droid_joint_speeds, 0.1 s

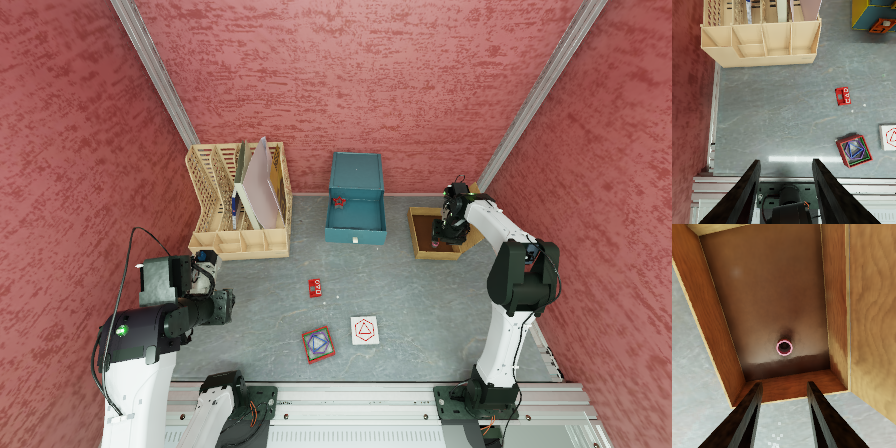R joints -1 123 103 -59 1 11, 460 -317 75, 19 -4 -98, -20 -98 0, 45. L joints 10 47 65 -78 5 8, 177 321 234, 51 0 -86, 1 -100 1, 56. Camera -47 59 799, 63 -1 -78, 0 -100 1

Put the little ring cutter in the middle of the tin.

[0.00, -0.01, 0.00, 0.01, 0.00, 0.00, 0.53, 0.00, 0.00, 0.00, 0.00, 0.00, 0.00, 0.40]
